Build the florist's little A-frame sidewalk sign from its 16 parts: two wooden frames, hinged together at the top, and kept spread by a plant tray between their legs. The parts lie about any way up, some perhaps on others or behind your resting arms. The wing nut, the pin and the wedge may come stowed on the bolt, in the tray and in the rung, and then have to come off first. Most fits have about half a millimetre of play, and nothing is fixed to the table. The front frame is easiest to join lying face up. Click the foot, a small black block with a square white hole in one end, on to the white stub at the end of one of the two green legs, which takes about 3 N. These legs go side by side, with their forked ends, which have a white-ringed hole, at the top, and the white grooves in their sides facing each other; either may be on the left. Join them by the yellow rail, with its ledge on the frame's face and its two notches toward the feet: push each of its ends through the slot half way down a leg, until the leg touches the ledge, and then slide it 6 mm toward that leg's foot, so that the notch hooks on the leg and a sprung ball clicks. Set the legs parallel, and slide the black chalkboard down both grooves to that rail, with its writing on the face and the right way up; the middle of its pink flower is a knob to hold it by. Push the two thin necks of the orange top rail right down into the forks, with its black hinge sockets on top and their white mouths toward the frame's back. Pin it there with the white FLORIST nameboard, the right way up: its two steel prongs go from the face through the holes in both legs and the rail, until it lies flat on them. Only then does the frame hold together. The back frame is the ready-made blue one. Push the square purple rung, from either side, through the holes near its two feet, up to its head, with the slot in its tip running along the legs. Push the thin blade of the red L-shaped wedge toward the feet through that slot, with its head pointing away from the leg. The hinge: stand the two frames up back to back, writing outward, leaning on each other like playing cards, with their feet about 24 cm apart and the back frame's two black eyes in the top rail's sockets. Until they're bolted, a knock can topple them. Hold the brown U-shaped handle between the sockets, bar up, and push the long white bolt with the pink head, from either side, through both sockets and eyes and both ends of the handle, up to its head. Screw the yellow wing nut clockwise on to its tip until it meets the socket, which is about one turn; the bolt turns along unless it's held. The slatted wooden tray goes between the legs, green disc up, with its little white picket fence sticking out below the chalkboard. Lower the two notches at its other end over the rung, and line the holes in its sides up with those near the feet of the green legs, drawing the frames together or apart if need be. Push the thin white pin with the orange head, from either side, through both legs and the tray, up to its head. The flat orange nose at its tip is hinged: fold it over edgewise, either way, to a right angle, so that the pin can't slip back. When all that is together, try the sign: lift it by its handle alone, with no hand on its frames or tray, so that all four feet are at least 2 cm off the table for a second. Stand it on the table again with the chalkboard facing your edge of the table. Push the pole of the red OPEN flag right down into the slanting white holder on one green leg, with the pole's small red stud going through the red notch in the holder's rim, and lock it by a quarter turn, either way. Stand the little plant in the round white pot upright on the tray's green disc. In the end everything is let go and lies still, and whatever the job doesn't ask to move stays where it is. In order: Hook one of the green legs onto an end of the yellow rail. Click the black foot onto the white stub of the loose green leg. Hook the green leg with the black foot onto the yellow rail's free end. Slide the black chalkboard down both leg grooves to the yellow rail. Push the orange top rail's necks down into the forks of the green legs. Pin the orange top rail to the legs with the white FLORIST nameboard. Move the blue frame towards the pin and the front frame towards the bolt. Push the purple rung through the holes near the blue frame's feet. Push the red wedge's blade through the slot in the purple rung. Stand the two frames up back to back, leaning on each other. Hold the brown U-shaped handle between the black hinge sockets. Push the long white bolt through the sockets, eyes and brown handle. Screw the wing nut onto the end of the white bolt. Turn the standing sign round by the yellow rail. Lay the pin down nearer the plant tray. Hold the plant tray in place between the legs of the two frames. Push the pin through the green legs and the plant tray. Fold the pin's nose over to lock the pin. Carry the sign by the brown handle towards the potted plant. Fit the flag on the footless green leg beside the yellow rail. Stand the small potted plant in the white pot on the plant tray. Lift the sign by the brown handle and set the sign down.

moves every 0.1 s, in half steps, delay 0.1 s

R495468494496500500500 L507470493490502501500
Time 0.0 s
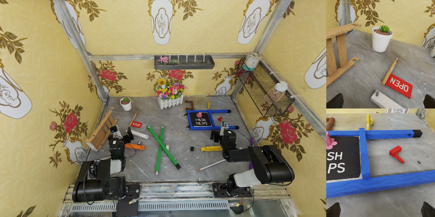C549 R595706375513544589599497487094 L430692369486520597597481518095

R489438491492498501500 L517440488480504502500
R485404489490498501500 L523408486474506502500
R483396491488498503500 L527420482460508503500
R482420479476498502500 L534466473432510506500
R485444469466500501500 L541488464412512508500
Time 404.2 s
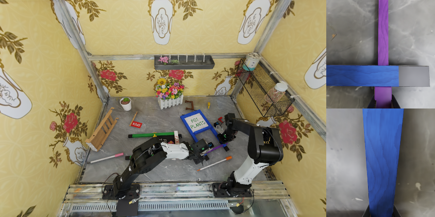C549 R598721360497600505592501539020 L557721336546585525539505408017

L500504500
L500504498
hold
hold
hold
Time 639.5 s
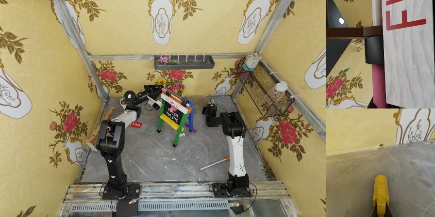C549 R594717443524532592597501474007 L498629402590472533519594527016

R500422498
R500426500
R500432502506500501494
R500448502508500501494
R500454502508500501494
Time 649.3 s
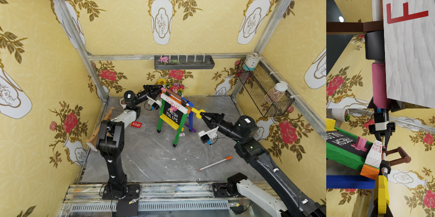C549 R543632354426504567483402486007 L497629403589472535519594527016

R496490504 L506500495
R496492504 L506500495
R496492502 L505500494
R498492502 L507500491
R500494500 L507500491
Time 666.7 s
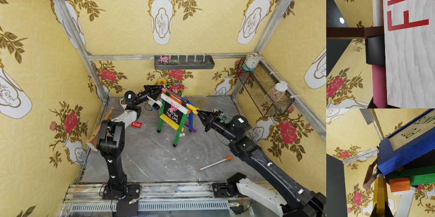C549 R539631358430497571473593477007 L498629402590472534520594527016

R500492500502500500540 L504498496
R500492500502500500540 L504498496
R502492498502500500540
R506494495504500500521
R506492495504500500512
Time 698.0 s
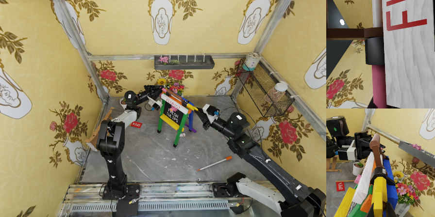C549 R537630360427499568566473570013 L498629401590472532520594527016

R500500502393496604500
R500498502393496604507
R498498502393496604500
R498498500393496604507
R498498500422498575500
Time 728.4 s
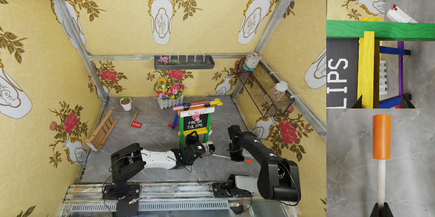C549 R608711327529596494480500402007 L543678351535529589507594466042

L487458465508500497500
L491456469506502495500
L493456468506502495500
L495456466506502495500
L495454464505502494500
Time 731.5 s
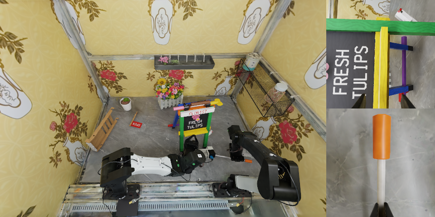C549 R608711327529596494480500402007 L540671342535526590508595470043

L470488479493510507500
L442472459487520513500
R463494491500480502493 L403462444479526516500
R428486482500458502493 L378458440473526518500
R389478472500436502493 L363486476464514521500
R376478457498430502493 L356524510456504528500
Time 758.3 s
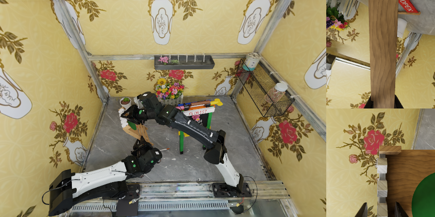C549 R447638355409538517540590514033 L465674345477522595415542469022

R500504500498500498467
R502504500500500498487
R500502500498500500491
R500502500498500500491
R500502500498500500491
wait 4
L500502500500502500522
L500502500500502500522
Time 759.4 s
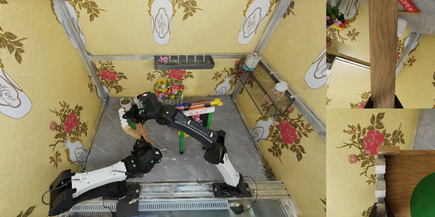C549 R447638355409538517541590514010 L465673345477522595415542469023

L500502500500502498519
L500506498
L500508498
L500508498
L502506482
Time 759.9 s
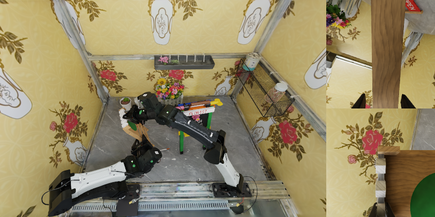C549 R447639354410539517541590511010 L465673345477521595415544470043

L507502467
R498496500 L505500469
R498496500 L499490470
R498494502 L491490471500494502500
R500492502 L493488470502494504500
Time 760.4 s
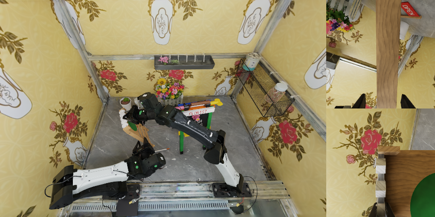C549 R447640355410540517542590511010 L468673340480523595414543472043

R500490500 L490488473502494504500
R500492500 L484488477502494504500
R500494500 L484486479502496504500
R502496500 L486484479
R502496498 L490484481502498504500
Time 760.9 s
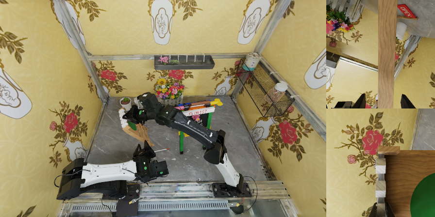C549 R447639355409539517541590513010 L469673336479524595415544471043

L492484483504496504500
L489484489504496504500
L490484495503498506500
L488484497503498506500
L492484499503500506500
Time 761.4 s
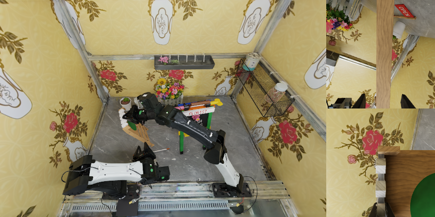C549 R447639355409539517541590513010 L469673333478523595416545470043

L492486499503500506500
L494486501503500506500
L496486500503500506500
L498490500
L498494500
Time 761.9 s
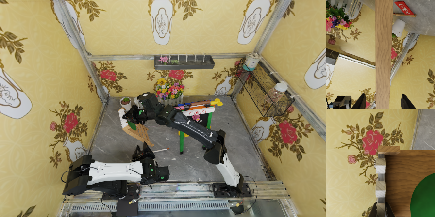C549 R447639355409539517541590513010 L468671333478522595415544470043

hold
hold
hold
hold
R510496501516494497491 L470530499481482494500
R520496502530488493491 L438558497465464485500
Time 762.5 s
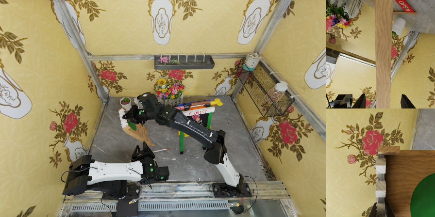C549 R447639355410539517541590513010 L468671333477522595415543470043

R530496503545478490491 L408592486443448471500
R537488505555472491491 L395616473430438460500
R537482507560470493491 L412624455426442452500
R535484505558470493491 L439624447427450448500
R532486499562468493491 L469622440428454436500
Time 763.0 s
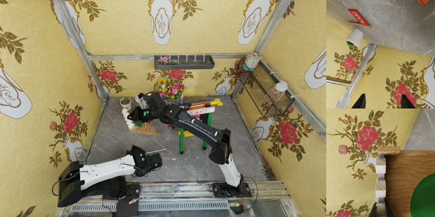C549 R453641356411542516545580539010 L450684332455553572442543431043

R532490497564466492491 L484620437429454426500
R534492497566464492491 L494600450437450419500
R536490497568462494491 L501582466444450414500
R535492485565462490491 L494556495460448413500
R531498469563462488491 L487538517474448412500
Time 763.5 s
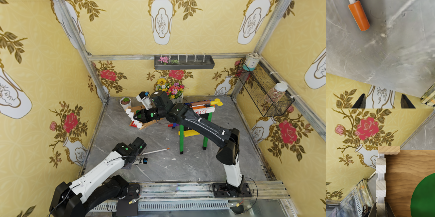C549 R461641356411543513538558572010 L438700323463589526497526404043

R529510437554462479491 L479518536493458416500
R533526413548462470491 L477502554507468419500
R533538395539464464491 L481494560516482432500
R535548391535466461491 L481490560521494444500
R549558393532468455491 L479490554524500452500
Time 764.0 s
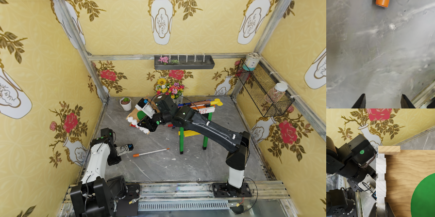C549 R466641345413549508526531591010 L427704324495600506544508411043

R561566398534468451491 L470488551526498458500
R572570399534466449491 L472490545525500466500
R576572399534464447491 L479490540526502472500
R563574396524468448491 L495490535524506480500
R551580391514472449491 L505490530521506486500
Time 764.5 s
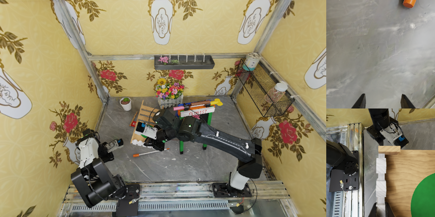C549 R475648322426567500508508599010 L418704329515598512553503415043

R538590384502480450491 L510490527519508490500
R530596381494486448491 L510492525517506490500
R530598381492492449491 L514494527517506490500
R530600381489496447491 L519496529517508488500
R535602393493500446491 L530502527515512487500
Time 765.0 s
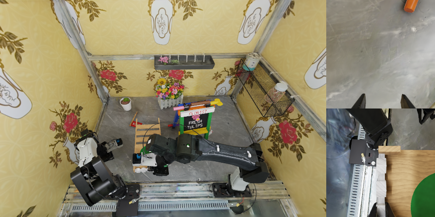C549 R481659294446583490489505599010 L418703331519597516552504414043

R540596402495502446491 L542508526513516485500
R550590403499502446491 L554514525513518483500
R560588400503502446491 L560518523510518481500
R579584411509504445491 L564520517508518479500
R594578426511508447491 L562520517508516479500
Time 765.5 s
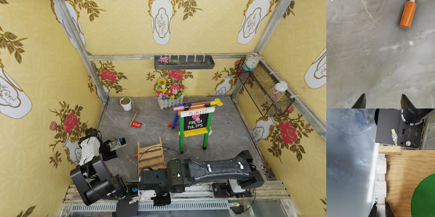C549 R487671272466593484484511598010 L424704334524595518545506411043

R619576460515514446491 L564520515508516479500
R641580486517520444491 L563520513506516477500
R659570502519524446491 L561516509506514477500
R661550508518524452491 L559516507506512479500
R650538511518522458491 L560514503506512479500
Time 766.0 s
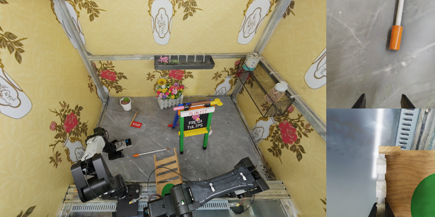C549 R508685259493599489489510599010 L433708336533593515533504406043

R638536514517520460491 L564514502504514478500
R629538525517518464491 L560514501504514478500
R628536535517514468491 L558514499502512478500
R616530542514512473491 L544510498502506482500
R600522545512508479491 L532504499503502484500
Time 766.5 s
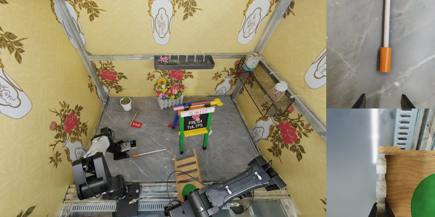C549 R530691260505600493498507600010 L442710336541591512524502403043

R567514536511506483491 L522502502503500486500
R546512526511506483491 L520502500503500488500
R532510517511504483491 L520502498503500488500
R530510517510504481491 L520502498503500488500
R532510519512504481491 L516502499501500490500
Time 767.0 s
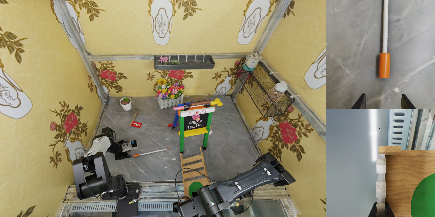C549 R537692263505600493498507600010 L444711336543589512524502403043

R534510519512504479491 L510500501501500494500
R534510519512504479491 L506500501
R530508517510504481491
R523506514509502485491
R517502509505502492491
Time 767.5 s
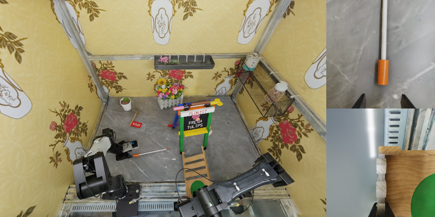C549 R539693264509600496500504600010 L445711336546588513524502403043

R510500505
R504500502
hold
hold
hold
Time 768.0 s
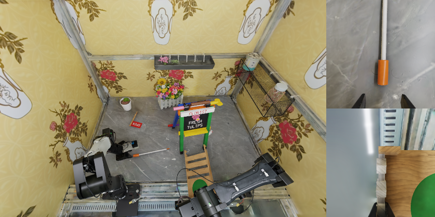C549 R541693265513599498501502600010 L445711336547587513524502403043

hold
L504504500503500490500
L508506501504498478500
L518510504509498461495
L521508512516496450495
L523504516522498448500
L526500518524498450500
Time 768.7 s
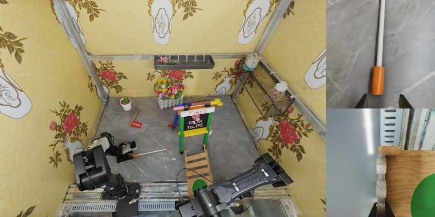C549 R541693265513599498501502600010 L448714335561578514527496404038

L522494520526498454500
L520494518524498458500
L514490517521498470500
L507488513519500482500
L503486512513500491500
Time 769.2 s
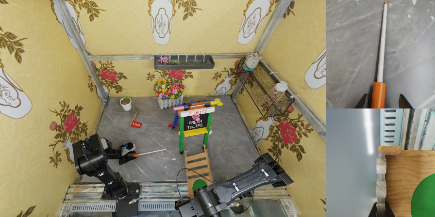C549 R541693265513599498501502600010 L452716336578559521528497404038

L499488508510498495500
L497492506506498495500
L496494504506498495500
L498494504
L500496502
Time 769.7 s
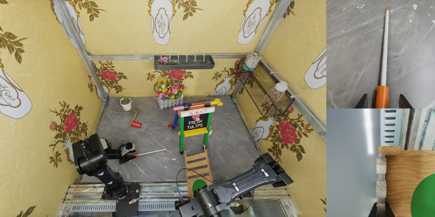C549 R541693265513599498501502600010 L452715337580556524528501404038

hold
hold
hold
L500508498
L500516498498502500500
L500522500
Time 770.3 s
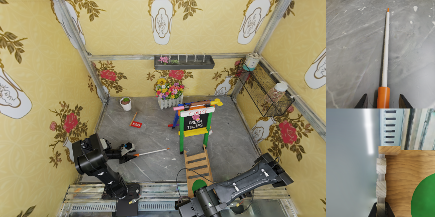C549 R541693265513599498501502600010 L452715337580555524528501404038

L498524502500504502500
L498520504
L498520502502504504500
L498520504503504506500
L498522502503504506500
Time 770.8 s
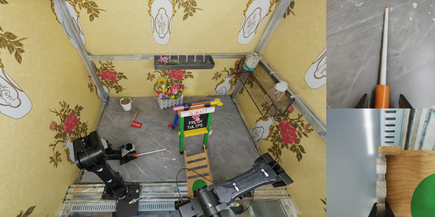C549 R541693265513599498501502600010 L452718337581554523527499404038

L498518502503504506500
L498512500502504504500
L500508500500504504500
L500508498
L500506500
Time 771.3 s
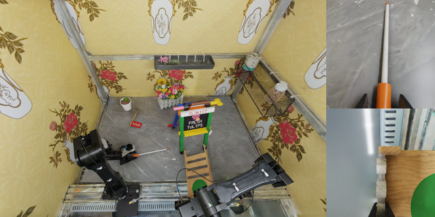C549 R541693265513599498501502600010 L452720338581554523527500404038

L500506500
L500506500
L498506500
L498504498
L500504498
hold
